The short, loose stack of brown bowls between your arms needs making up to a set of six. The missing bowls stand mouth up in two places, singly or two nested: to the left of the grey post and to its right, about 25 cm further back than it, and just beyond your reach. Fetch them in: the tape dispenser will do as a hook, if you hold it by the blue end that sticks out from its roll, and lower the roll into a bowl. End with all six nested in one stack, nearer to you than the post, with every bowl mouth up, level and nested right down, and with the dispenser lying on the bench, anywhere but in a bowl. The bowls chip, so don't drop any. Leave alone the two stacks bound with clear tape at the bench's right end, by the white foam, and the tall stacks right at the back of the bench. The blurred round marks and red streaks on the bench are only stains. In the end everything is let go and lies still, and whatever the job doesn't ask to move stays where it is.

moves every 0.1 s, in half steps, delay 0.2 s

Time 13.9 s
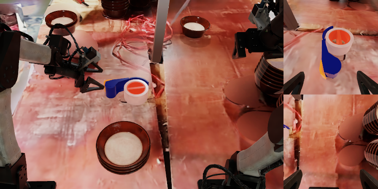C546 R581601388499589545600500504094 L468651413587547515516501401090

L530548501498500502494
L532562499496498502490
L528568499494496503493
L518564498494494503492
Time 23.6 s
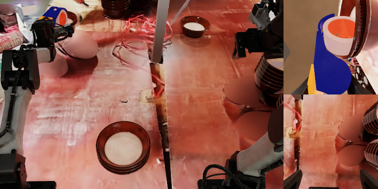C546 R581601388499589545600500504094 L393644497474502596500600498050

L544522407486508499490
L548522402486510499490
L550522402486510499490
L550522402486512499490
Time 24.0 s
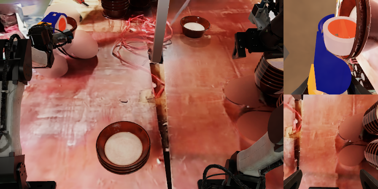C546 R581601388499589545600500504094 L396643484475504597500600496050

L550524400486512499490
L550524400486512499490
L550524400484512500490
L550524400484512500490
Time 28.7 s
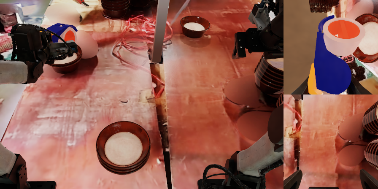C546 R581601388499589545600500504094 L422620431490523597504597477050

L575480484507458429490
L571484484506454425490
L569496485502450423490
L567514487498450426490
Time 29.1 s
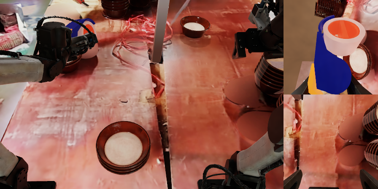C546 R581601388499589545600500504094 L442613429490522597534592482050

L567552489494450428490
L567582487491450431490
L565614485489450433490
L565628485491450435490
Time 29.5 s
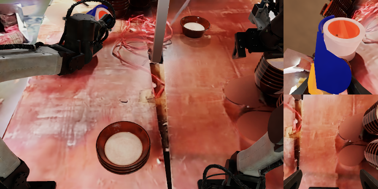C546 R581601388499589545600500504094 L462611427485526596571570492050

L563638485495450436490
L563642485497450438490
L561640484500452440490
L561638484502452441490
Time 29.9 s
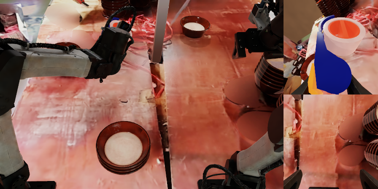C546 R581601388499589545600500504094 L476626425483534592589545500050

L556638482502452443490
L555638484502452445490
L537636484502456458490
L520632484501460468490
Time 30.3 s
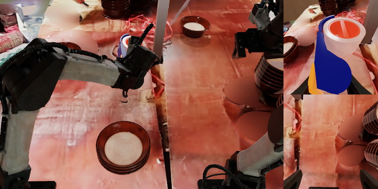C546 R581601388499589545600500504094 L493642424483541590598512513050

L492616485500466484490
L477600488502470496490
L465582492501476506490
L463570496501478512490
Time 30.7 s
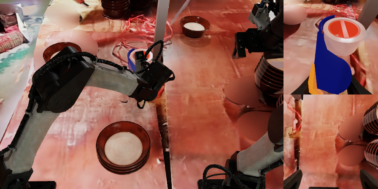C546 R581601388499589545600500504094 L501657422484546587597491523050

L463560496502482516490
L463552496504484518490
L461548494502484520490
L461544494504486520490
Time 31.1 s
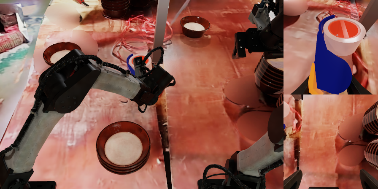C546 R581601388499589545600500504094 L501660422483547587596489525050

L461544494502486520490
L459544494502486522490
L459544492502486522490
L459544492502486522490
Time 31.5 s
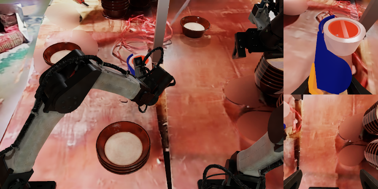C546 R581601388499589545600500504094 L502660422483546587596488525050

L461540492500486520490
L467528493502490516490
L473512495501492512490
L479506494501494510490
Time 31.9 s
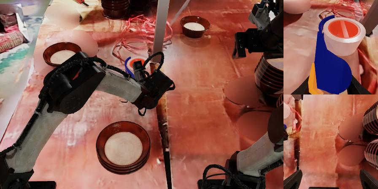C546 R581601388499589545600500504094 L499665422477545587595493529050

L485506496499496508490
L487508495497498506490
L491510495496500504490
L496510496
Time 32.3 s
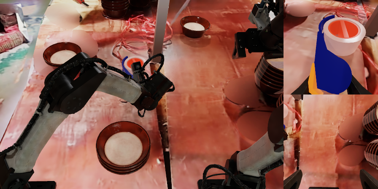C546 R581601388499589545600500504094 L497664422474542587595495531050

L498506498
L500504498
L500504498
hold
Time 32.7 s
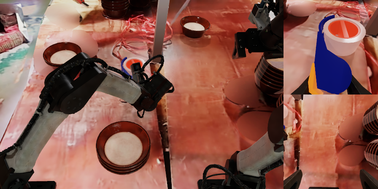C546 R581601388499589545600500504094 L497665421473542586595496531050

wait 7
L500504500498502500525
L500504500498502500525
L500502500498502500522
L504498502
L504498502
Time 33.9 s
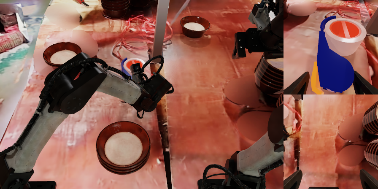C546 R581601388499589545600500504094 L496666421473543586595497531073

L504498502
L504488500
L506480497
R494504503 L507454491
R488508503502498500500 L510428485
R469518509508496501500 L498398484497500490500
R454526517512496503500 L489370487496498480500
R434528525523496504500 L446374504488494465500
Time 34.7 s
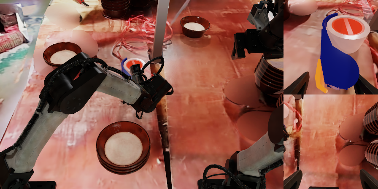C546 R579603388497590543600500506094 L494665419471545585595503531073

R427524534531498505500 L407402518479492454500
R422524542535500504500 L370442530468490449492
R423522548537502506500 L355474533462490448492
R423520554539504506500 L370488526460496446490
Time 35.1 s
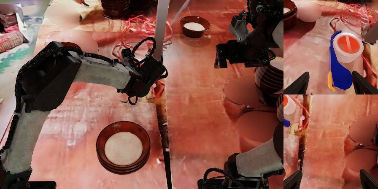C546 R566613389492588546599502513094 L482648421475554580592488536071

R424520556539504508500 L391488518462500444494
R424516556541504508500 L403480514464502443491
R424512558541504510500 L405474516466504443494
R424508556541504510500 L401474515466504443492
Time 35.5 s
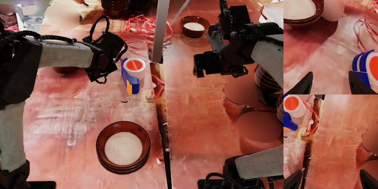C546 R552622393489583554598501519094 L457649427482573566584476549058

R424506556541504512500 L402464520468506443494
R424508556539504512500 L400450529474508442493
R424514556537504512500 L397452535476508442500
R424518556535504512495 L399476531474512448500
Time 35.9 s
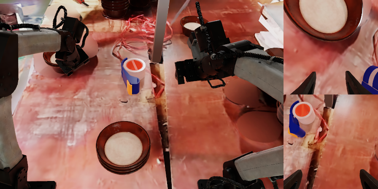C546 R540628397484575564597501523094 L433648431497586551571466561048

R423518554534502513495 L404504522471514453500
R423516554534502513500 L429514510473516459500
R423512552534502513500 L446504506478516464500
R423516550534502513500 L470492503487516469500
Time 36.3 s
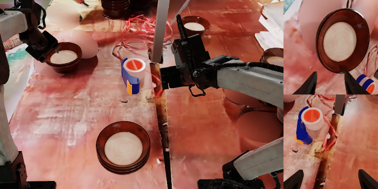C546 R528636402480568570596500527090 L410646438512590541561461569047

R423516548534502513500 L480488504491514475500
R422518546532502513500 L494490499494512479500
R420520547530502515500 L502492500496510482500
R424518544528504515500 L508492499498510484500
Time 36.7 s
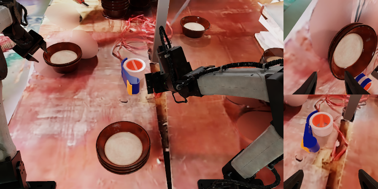C546 R516644407477562575595498530090 L402647439520591535559460570047

R430518540526504513500 L512490503501508488500
R440508537524504514500 L511488505503508488500
R445498536524504514500 L511488507505506489500
R457484533522506516500 L509488509505506489500
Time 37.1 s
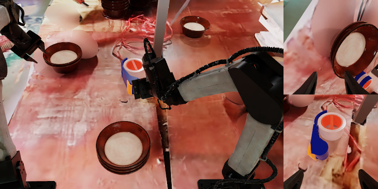C546 R506653410475557578595497532090 L402647438523592532559461570047

R463474530520506514500 L509488509505506489500
R471464527518506514500 L507490507503504492500
R476462525515506512500 L504494504501504494500
R482468520513504511500 L504498500
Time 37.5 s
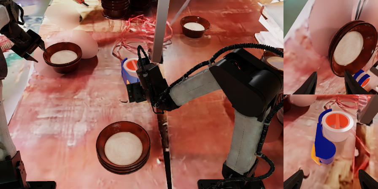C546 R502656412474553580595497532090 L403646439526590534559457569047

R484474518511504511500
R486476516511504509500
R486478516509504509500
R487480511507504507500
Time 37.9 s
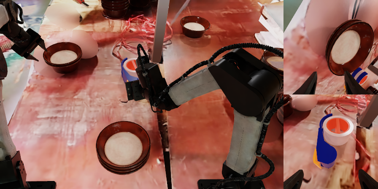C546 R501654413474551582595498532090 L404645439528590534559456568047

R491484509507502505500
R496490504
hold
hold
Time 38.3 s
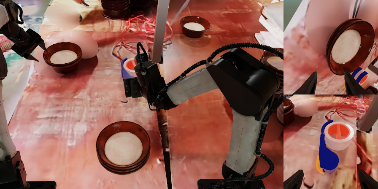C546 R499651415473547584595500530090 L404645439528590533559456568047

R502506498
R502506498
R502504498
R502504498
R502504498
hold
R502504498
hold
R498508502 L500506502
R496510504498502500500 L502512502
R489520513 L508526503
R482522520500504502500 L515540506
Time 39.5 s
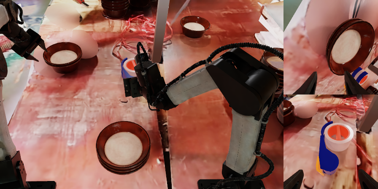C546 R500652415474547584595500530090 L404646439528590533559456568047

R479526528502504504491 L519558512500500500495
R477528533505504506491 L522570516500498500495
R481526532505504506490 L522568522
R485522530505504506494 L527562525
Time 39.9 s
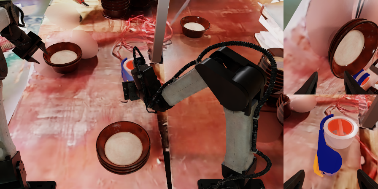C546 R498660417475550583596498530081 L404651439528590532559457568042

R491512527505504508494 L525548524
R495504527507504507500 L520542520
R494498523505502508500 L515534512
R496496521505502506500 L513530509
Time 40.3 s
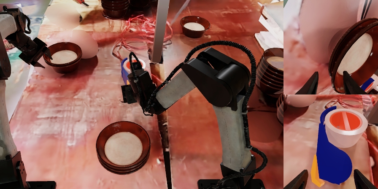C546 R496666419475550583596498529073 L406657442529590533559456568042

R498490518505502506500 L513526505
R500490516505502506500 L512522503
R499490514 L512522501
R501492514 L512522501
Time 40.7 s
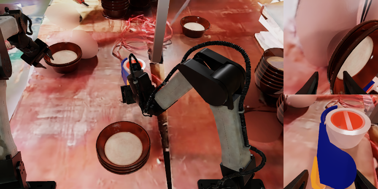C546 R495666420475548584596499529073 L406658443529590534559455568042

R503494514 L510516501
R503494514 L504508504
R503494512
R501494508
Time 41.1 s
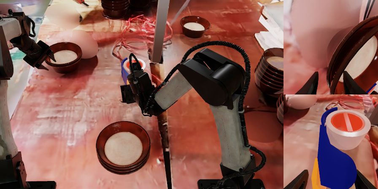C546 R495666420475548584596500529073 L408661443529590533559456568042

R498496504
hold
hold
hold
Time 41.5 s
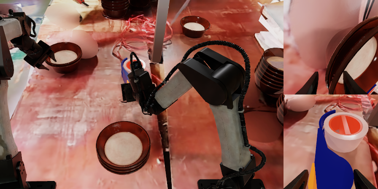C546 R495665422475547585596500528073 L408661444528590534558456568042

hold
R500502498498500500460 L500500498500502500460
R500502498498500500460 L500500498500502500460
R500502498498500500460 L500500498500500500480
R500502498498500500460 L499502494498502500494
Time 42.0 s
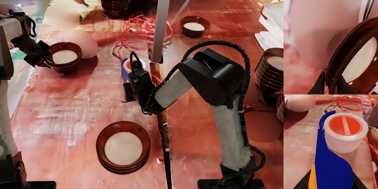C546 R495665422475547585596500528050 L408661444528590534558456568006

R500502498498500500460 L499502494498502500494
R500502498498500500460 L501502494498502500494
R500492498 L501496490
R500484498 L501490488
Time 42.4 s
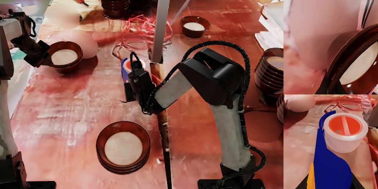C546 R495665422475547585596500528050 L408661444528590534558456568006

R500456498 L502474478500504502494
R502428498 L503458470
R521398492500500504490 L503432455504508502494
R541370488503502510490 L506406445504510502494
R581362483508506523490 L509378437508512501494
